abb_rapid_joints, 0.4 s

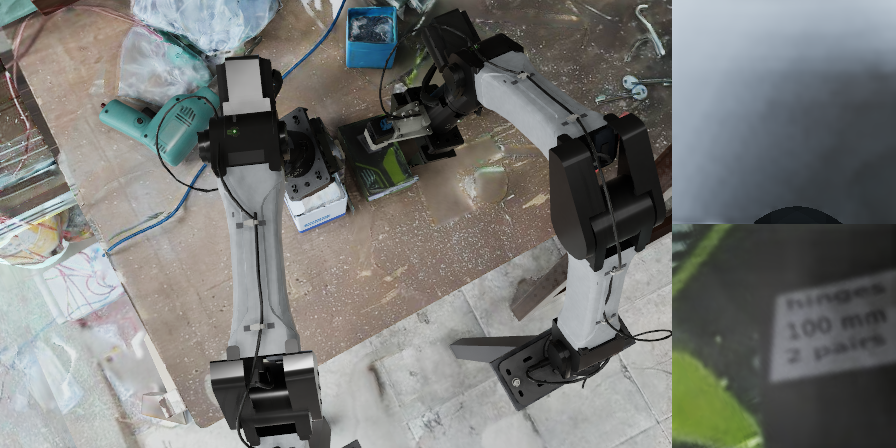R joints -4 122 85 -52 -30 -88, 400 -167 22, 5 50 -86, 99 -11 0, 71. L joints -22 127 123 -76 32 -108, 396 -39 159, -7 -55 -83, 99 -13 1, 27. Camera 179 76 986, 16 -9 -98, -48 -88 0
T_ROB_R: MoveAbsJ [-4.4,121.9,84.5,-51.6,-30.2,-88.0], vmax, fine, tool0;
T_ROB_R: g_MoveTo 70.7;
T_ROB_L: MoveAbsJ [-22.2,127.1,122.8,-75.8,32.1,-107.7], vmax, fine, tool0;
T_ROB_L: g_MoveTo 27.4;

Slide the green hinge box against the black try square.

T_ROB_R: MoveAbsJ [2.6,120.5,81.8,-47.4,-32.7,-79.9], vmax, fine, tool0;
T_ROB_R: g_MoveTo 70.2;
T_ROB_L: MoveAbsJ [-22.2,127.3,122.7,-76.0,31.9,-107.9], vmax, fine, tool0;
T_ROB_L: g_MoveTo 0.0;
